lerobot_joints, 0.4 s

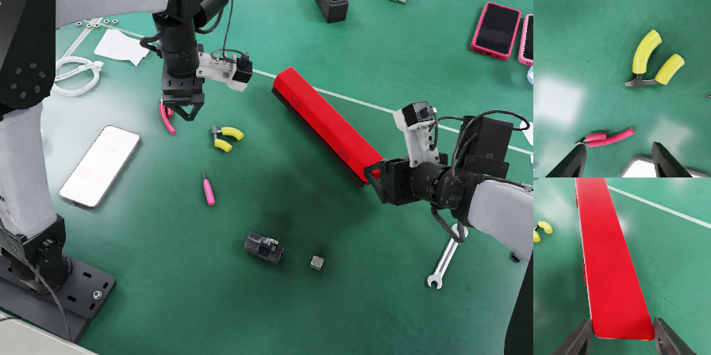R joints 10 96 47 -3 -32 -18, 365 -130 71, 42 62 -67, 68 -70 -22, 56. L joints -10 111 85 -63 1 54, 359 233 73, 0 0 -100, -90 -44 0, 62. Camera -72 -96 696, 47 19 -86, 40 -92 2
{"right_j1.pos": 9.9, "right_j2.pos": 96.4, "right_j3.pos": 47.3, "right_j4.pos": -3.0, "right_j5.pos": -31.9, "right_j6.pos": -17.9, "right_grip.pos": 61, "left_j1.pos": -9.6, "left_j2.pos": 111.2, "left_j3.pos": 85.0, "left_j4.pos": -62.9, "left_j5.pos": 0.9, "left_j6.pos": 54.1, "left_grip.pos": 67}

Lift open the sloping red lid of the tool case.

{"right_j1.pos": 3.9, "right_j2.pos": 109.3, "right_j3.pos": 64.1, "right_j4.pos": -31.1, "right_j5.pos": -52.4, "right_j6.pos": -16.6, "right_grip.pos": 54, "left_j1.pos": -4.2, "left_j2.pos": 111.0, "left_j3.pos": 85.3, "left_j4.pos": -63.5, "left_j5.pos": 0.9, "left_j6.pos": 14.6, "left_grip.pos": 61}
